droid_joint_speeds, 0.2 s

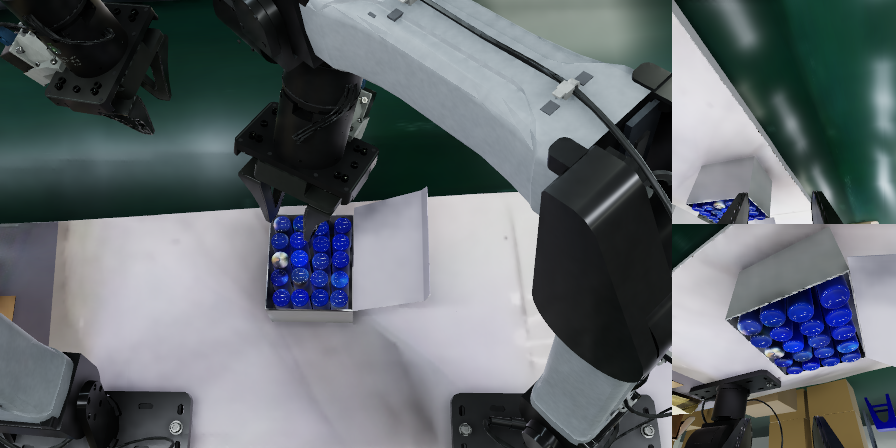R joints 42 104 88 -83 -24 67, 174 22 136, -39 20 -90, -45 -89 0, 36. L joints -4 99 82 -77 15 -77, 290 163 129, -9 -25 -96, 95 -30 -1, 38. Camera -21 -26 685, 33 2 -94, 1 -100 -2

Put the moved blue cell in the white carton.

[0.07, -0.19, 0.01, -0.08, 0.26, 0.09, 0.59, 0.00, 0.00, 0.00, 0.00, 0.00, 0.00, 0.58]
